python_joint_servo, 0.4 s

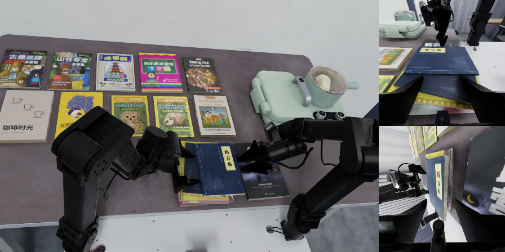R joints -6 89 39 -51 -58 -13, 196 -175 67, -3 85 -52, -1 -52 -85, 64. L joints -42 99 28 36 42 24, 196 -20 51, 2 -91 -42, -100 -3 1, 87. Camera -251 201 839, 60 -23 -77, -14 -97 18
right.servo_j([-0.096, 1.557, 0.673, -0.898, -1.009, -0.228])
right.gripper.move(0.064)
left.servo_j([-0.736, 1.736, 0.497, 0.623, 0.730, 0.422])
left.gripper.move(0.087)

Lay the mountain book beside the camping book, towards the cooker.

right.servo_j([-0.067, 1.561, 0.658, -0.804, -1.008, -0.159])
left.servo_j([-0.728, 1.738, 0.487, 0.625, 0.725, 0.428])
left.gripper.move(0.088)
